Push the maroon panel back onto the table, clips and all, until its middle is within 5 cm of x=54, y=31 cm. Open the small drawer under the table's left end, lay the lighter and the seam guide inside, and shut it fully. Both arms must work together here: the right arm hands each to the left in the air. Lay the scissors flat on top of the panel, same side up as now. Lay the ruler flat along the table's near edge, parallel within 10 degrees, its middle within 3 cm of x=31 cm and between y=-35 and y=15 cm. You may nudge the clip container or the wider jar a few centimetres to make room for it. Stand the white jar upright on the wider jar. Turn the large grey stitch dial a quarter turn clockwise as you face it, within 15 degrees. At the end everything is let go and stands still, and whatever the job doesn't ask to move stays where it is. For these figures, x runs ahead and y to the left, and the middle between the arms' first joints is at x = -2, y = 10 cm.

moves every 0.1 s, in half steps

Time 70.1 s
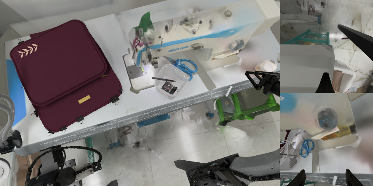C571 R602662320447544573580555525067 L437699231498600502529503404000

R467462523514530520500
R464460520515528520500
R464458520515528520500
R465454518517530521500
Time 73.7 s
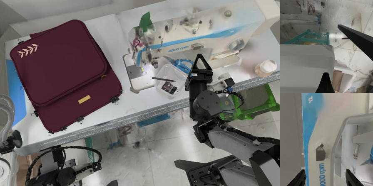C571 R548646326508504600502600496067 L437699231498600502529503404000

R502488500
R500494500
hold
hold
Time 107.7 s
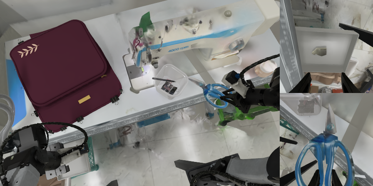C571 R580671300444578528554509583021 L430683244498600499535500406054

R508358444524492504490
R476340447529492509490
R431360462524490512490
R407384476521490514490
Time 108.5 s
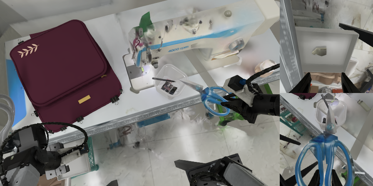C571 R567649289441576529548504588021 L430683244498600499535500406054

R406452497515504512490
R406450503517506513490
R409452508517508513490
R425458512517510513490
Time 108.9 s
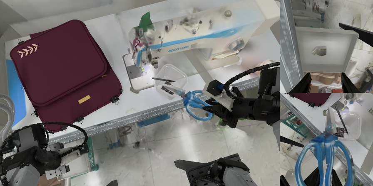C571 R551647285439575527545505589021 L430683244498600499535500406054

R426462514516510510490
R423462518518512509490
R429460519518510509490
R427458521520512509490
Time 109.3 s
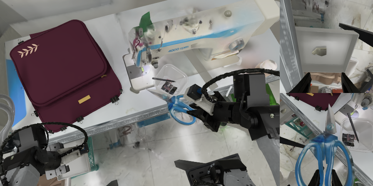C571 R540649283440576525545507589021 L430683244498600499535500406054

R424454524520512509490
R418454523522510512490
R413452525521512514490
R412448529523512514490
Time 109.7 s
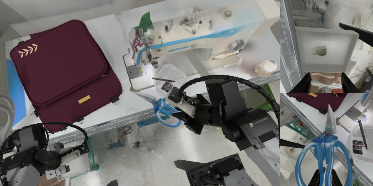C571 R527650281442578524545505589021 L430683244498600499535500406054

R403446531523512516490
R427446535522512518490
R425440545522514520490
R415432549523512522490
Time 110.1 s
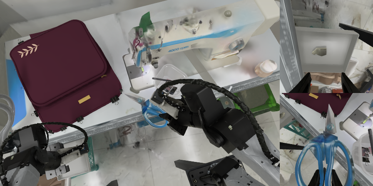C571 R518653281446580525547504588021 L430683244498600499535500406054

R395428550523508522490
R407416549527506525490
R407408559528510530490
R403410564529510532490
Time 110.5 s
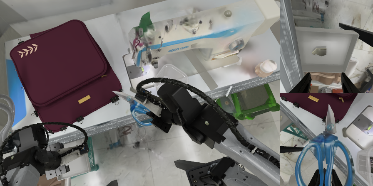C571 R509655283448581526548502588021 L430683244498600499535500406054

R388414569527510532490
R405414558525508531490
R409412568525508531490
R408410578527510534490
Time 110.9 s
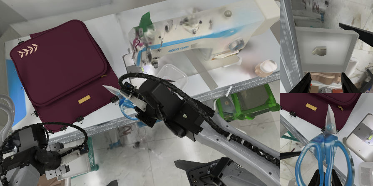C571 R497656289449581530551500586021 L430683244498600499535500406054

R397414587525508533490
R410416572525506533490
R413414573525506533490
R410408578525506533490
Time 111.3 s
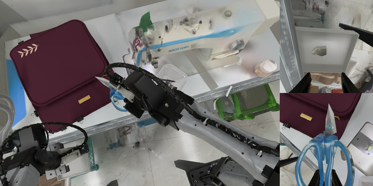C571 R490658296450580533554499584021 L430683244498600499535500406054

R401408590525508533490
R417408574523506531490
R437408554523504531490
R434408558521504530490
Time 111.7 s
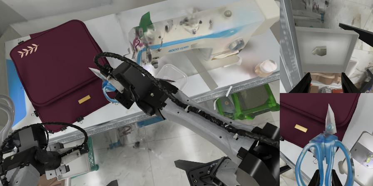C571 R482658305450579537557498582021 L430683244498600499535500406054

R417408574523506531490
R401412588523506531490
R417414574522506528490
R420414573522504528490
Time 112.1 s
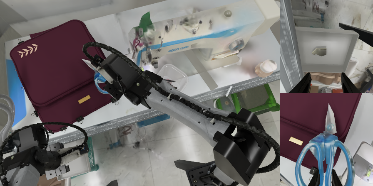C571 R473660313451578540560497580021 L430683244498600499535500406054

R417410576522506528490
R406412586522506528490
R423418569518506525490
R429430562516504525490
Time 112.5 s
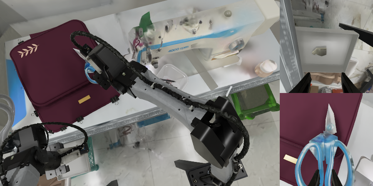C571 R464660323450575543562496578021 L430683244498600499535500406054

R429438562515504522490
R426438564516502525490
R424448565517502523490
R424456563515500522490
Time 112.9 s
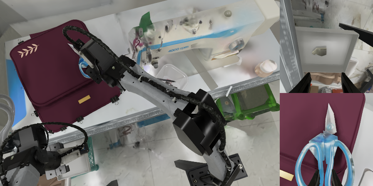C571 R456663331450574545563496577021 L430683244498600499535500406054

R434454556515500520490
R438464550512500519490
R446470544510500517490
R446474542509500515490
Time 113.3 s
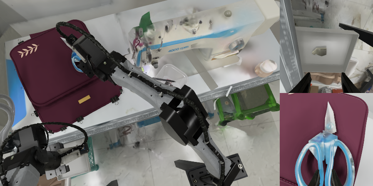C571 R448665338447570548564496577021 L430683244498600499535500406054

R456474534507500514490
R472468522505500512490
R483468510504500509490
R488474507504500509490
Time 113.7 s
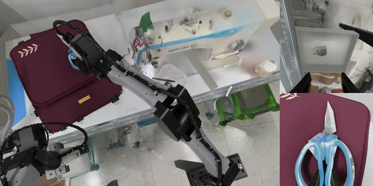C571 R445666340447569548564496577021 L430683244498600499535500406054

R485482509504500509490
R485490511504498509490
R485494511504498509490
R485498511504498509490
R485502509504498507490
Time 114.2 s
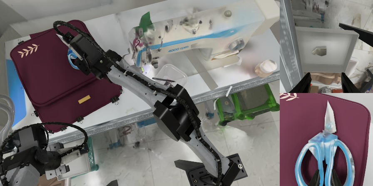C571 R444667341446568549564496577021 L430683244498600499535500406054

R487506509504498507490
R488512507502498507490
R490510508502498507490
R490508506
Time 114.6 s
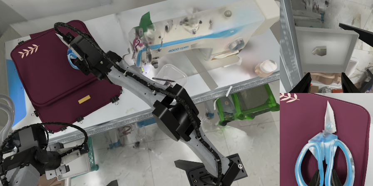C571 R443668341445567550564496577021 L430683244498600499535500406054

R490506506
R493506504
R493506504
R493506504
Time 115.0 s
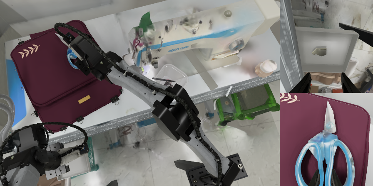C571 R443668342444566550564496577021 L430683244498600499535500406054

R493506504
R495504503
R498504501
hold
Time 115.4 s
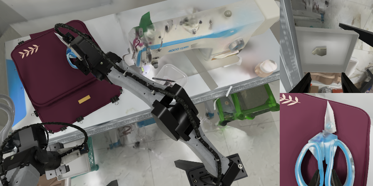C571 R442668342444565550564496577021 L430683244498600499535500406054

hold
hold
R502502500498500500515
R502502500498500500515
R502502500498500500514
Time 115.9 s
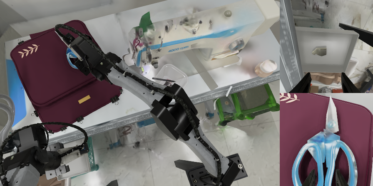C571 R442669342443565550564496577035 L430683244498600499535500406054

R502494499
R502492499
R501494496
R501494496
R502494499
R502474499501502502500
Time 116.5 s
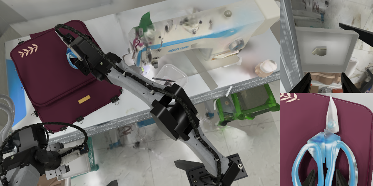C571 R442669342443566550564497577035 L430683244498600499535500406054

R502454499505500505500
R500434498506500508500
R502416500510500509500
R502396499512500511500
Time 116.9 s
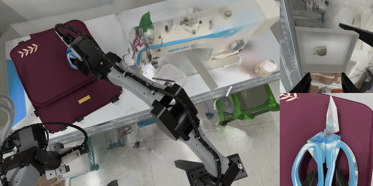C571 R442669342444566549564497577035 L430683244498600499535500406054

R500378502515502516500
R497380505516502517500
R492380508518502519500
R491380512519502521500
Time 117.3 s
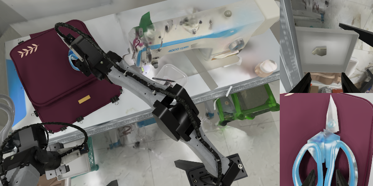C571 R444669340446569548564497577035 L430683244498600499535500406054

R488380514521502522500
R511376497521502522500
R535372478521504522500
R532376481521504522500
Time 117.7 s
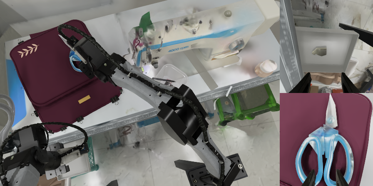C571 R449666336447570547564497577035 L430683244498600499535500406054

R529380483523506524500
R532394481523506524500
R544418472518506519500
R547414469518508519500
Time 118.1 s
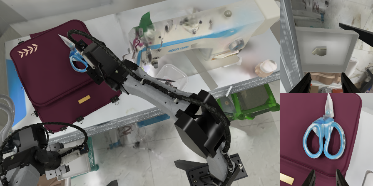C571 R458662329446570548565498576035 L430683244498600499535500406054

R547404471521508522500
R552402468522508520500
R534406480522506520500
R534410482522508520500
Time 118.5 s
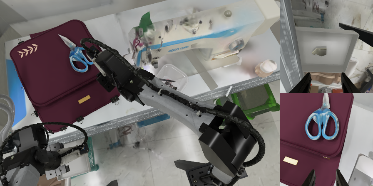C571 R467659322447569550567498574035 L430683244498600499535500406054

R541418477520508519500
R556428465516508517500
R541426475516508517500
R542424482518508517500
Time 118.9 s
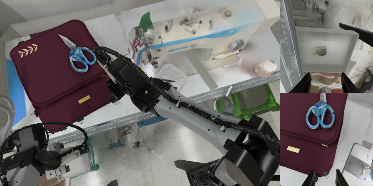C571 R477655314448568552569498572035 L430683244498600499535500406054

R549434479518510517500
R563448471517510515500
R550448482517508515500
R549444488518510517500
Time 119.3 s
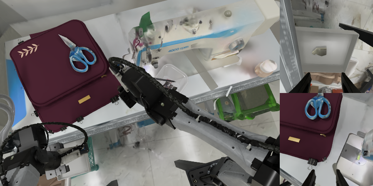C571 R486654307449568553570498571035 L430683244498600499535500406054

R553448487517510515500
R569456480515512514500
R554454489515510514500
R557456488515510512500
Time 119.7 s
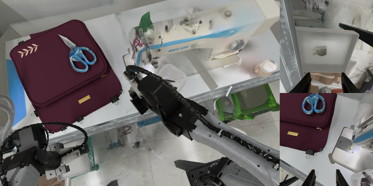C571 R496653302449566556573499568035 L430683244498600499535500406054

R564464485514510510500
R578470478512512509500
R561466487512510509500
R562470493513510507500
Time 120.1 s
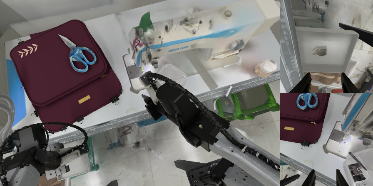C571 R508652298451565559576499565035 L430683244498600499535500406054

R567478496511508507500
R582488492509508504500
R562484493509504504500
R557486496511500505500
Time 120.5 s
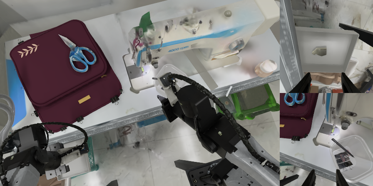C571 R521653297456565562581499558035 L430683244498600499535500406054

R559492503511500505500
R574500502511500505500
R555490504511498505500
R550488506514496503500
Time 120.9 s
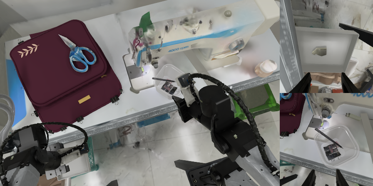C571 R533655297460566564585501553035 L430683244498600499535500406054

R551490509514494503500
R567496513514496501500
R549492510514494501500
R543490509514490501500
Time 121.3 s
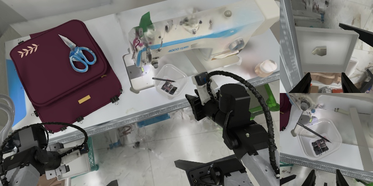C571 R545658299462566565587502548035 L430683244498600499535500406054

R547492510514490501500
R566496515515494500500
R543492511515490498500
R538496512515488498500
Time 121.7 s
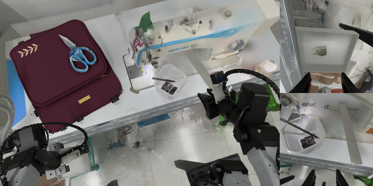C571 R557659300464566566589504545035 L430683244498600499535500406054

R544498515513488497500
R564504523513492497500
R548498521514490495500
R541500527518488494500
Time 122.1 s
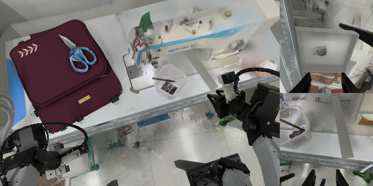C571 R567665300465568564591507542035 L430683244498600499535500406054

R541502533522488495500
R551510542524492494500
R545502540525492492500
R525502539527490490500
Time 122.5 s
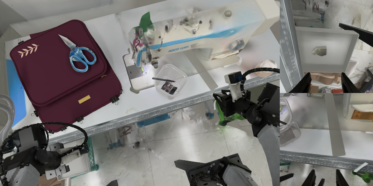C571 R575671303465568564591508541035 L430683244498600499535500406054

R511504538525488492500
R507508537523490491500
R508508533520492493500
R507500531523492491500
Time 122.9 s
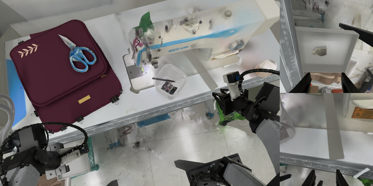C571 R576675306464567564590508542035 L430683244498600499535500406054

R507494529521492491500
R505492528520492493500
R504494526518494492500
R504494526518494492500
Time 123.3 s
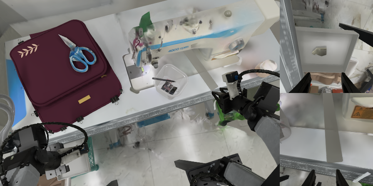C571 R576678308464567565590507543035 L430683244498600499535500406054

R504494524518494492500
R505490520518496494500
R504486517516496494500
R500482515516494494500
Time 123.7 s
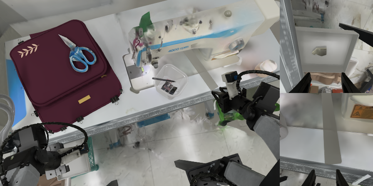C571 R577680309464566566590506543035 L430683244498600499535500406054

R500482515516494494500
R500482515516496496500
R500482515514494495500
R501484511512496495500
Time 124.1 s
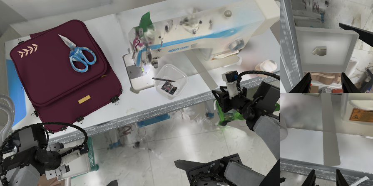C571 R577679310464564568590504544035 L430683244498600499535500406054

R500488508509496496500
R500490506507498498500
R500494502
hold
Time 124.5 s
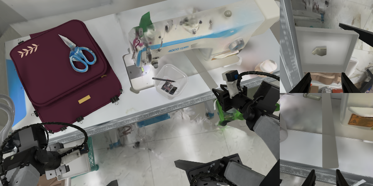C571 R577678311464562569589501546035 L430683244498600499535500406054

hold
hold
hold
hold
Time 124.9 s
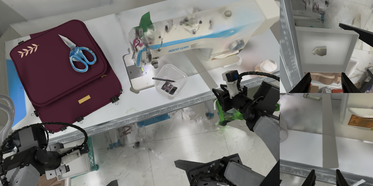C571 R577677311464562570589501546035 L430683244498600499535500406054

hold
hold
R500516506500498500520
R501528513500496500520
R500532515500496500511
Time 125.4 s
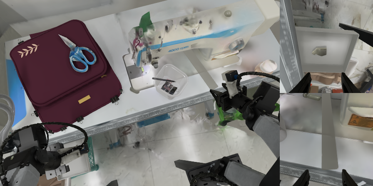C571 R577679311463562569589501546054 L430683244498600499535500406054

R502532515
R502524517502496499500
R502520517
R500520515
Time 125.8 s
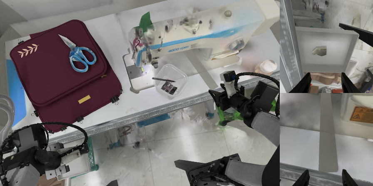C571 R578683313463563569588501547055 L430683244498600499535500406054

R499514514
R499514514
R497516514
R497518514
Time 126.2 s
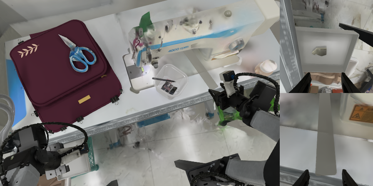C571 R578685314463562569588500547055 L430683244498600499535500406054

R495514511
R496508509
R496506507
R497506505
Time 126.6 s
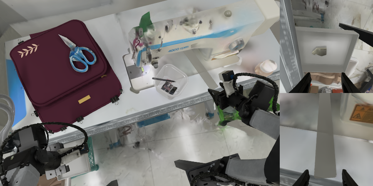C571 R578686315463562569588499547055 L430683244498600499535500406054

R497506503
R497506503
R497506503
R497504503
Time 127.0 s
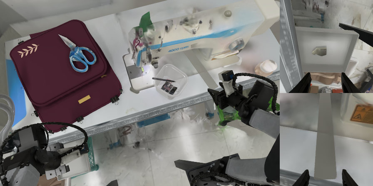C571 R578686315462561570588499548055 L430683244498600499535500406054

R498504501
R500504500
R502504499
R502504499
R503504497
R501504496
R501504496
R501504496
R501504496
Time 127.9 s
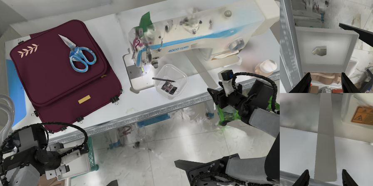C571 R577686316462561569587499549055 L430683244498600499535500406054

R501504496496500499464
R501504496496500499464
R501504496498500501481
R499504496498500500484
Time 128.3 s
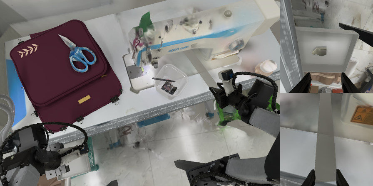C571 R578686316462562569587500548036 L430683244498600499535500406054

R499504496498500500484
R501504496498500500484
R501504496
R500504498
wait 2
R500488498
R500472498
R500458498502500500490
R502446500
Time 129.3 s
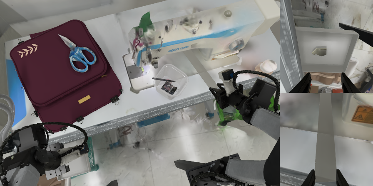C571 R577684314462564567588502548036 L430683244498600499535500406054

R503456505
R505462512508498500490
R498454518507498496490
R489440520506500493490
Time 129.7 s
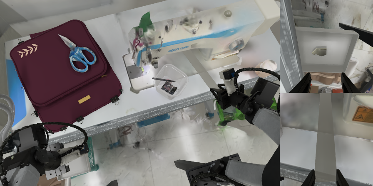C571 R577682313462566565588504548036 L430683244498600499535500406054

R483430518502500492490
R479426519500502492490
R481426520500504494490
R481428518498504493490
